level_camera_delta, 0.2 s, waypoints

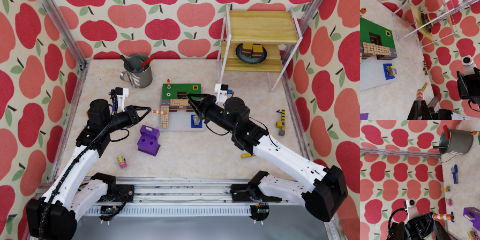R 31 651 444, -75 13 64, 15 99 -2, 35. L -134 709 437, 80 25 54, 44 -86 -26, 6. Camera 968, -1 87 48, 100 1 0

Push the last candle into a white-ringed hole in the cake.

R500500500500500500501 L505462525508498470494
